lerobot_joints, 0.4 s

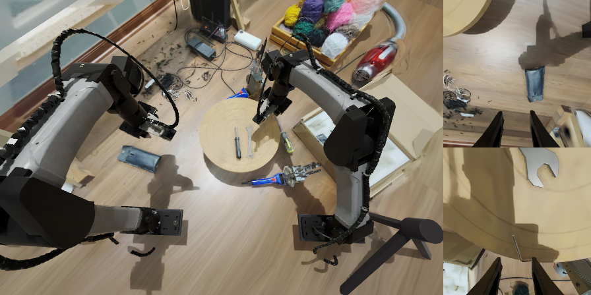R joints 24 140 123 -75 0 -115, 426 -118 161, -3 -1 -100, 65 76 -3, 39. L joints -1 94 79 -75 0 112, 289 307 258, -1 1 -100, -92 39 1, 35. Camera 77 57 762, 31 3 -95, 3 -100 -2
{"right_j1.pos": 24.2, "right_j2.pos": 139.7, "right_j3.pos": 123.3, "right_j4.pos": -75.1, "right_j5.pos": 0.1, "right_j6.pos": -115.3, "right_grip.pos": 42, "left_j1.pos": -0.7, "left_j2.pos": 94.4, "left_j3.pos": 78.8, "left_j4.pos": -75.1, "left_j5.pos": -0.2, "left_j6.pos": 112.1, "left_grip.pos": 38}

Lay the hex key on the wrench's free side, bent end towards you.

{"right_j1.pos": 24.2, "right_j2.pos": 140.1, "right_j3.pos": 121.0, "right_j4.pos": -72.1, "right_j5.pos": 0.2, "right_j6.pos": -114.3, "right_grip.pos": 41, "left_j1.pos": -0.7, "left_j2.pos": 94.4, "left_j3.pos": 78.8, "left_j4.pos": -75.1, "left_j5.pos": -0.2, "left_j6.pos": 112.1, "left_grip.pos": 39}
